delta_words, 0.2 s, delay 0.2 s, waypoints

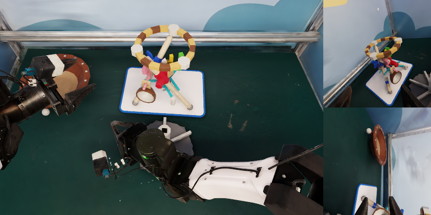R -113 562 295, -70 27 67, -5 -95 32, 28. L -185 422 363, 75 8 66, 61 31 -73, 75. Camera 703, 1 84 54, 100 -1 0

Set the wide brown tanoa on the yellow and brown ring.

R left 50 down 10 away 40 tipaway 6 cw 3 tipleft 1 open 1 L right 0 ccw 1 close 1
